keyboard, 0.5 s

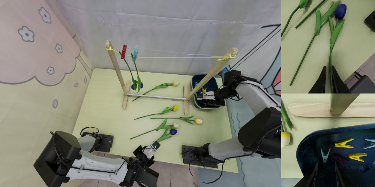R 399 669 207, -11 99 -2, 12 3 99, 42. L 19 687 -65, 38 84 38, 68 2 -73, 15. Camera 730, -4 93 37, 100 5 0

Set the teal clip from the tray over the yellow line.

R> a2 f14 s2 k3 j1 L> f9 x1
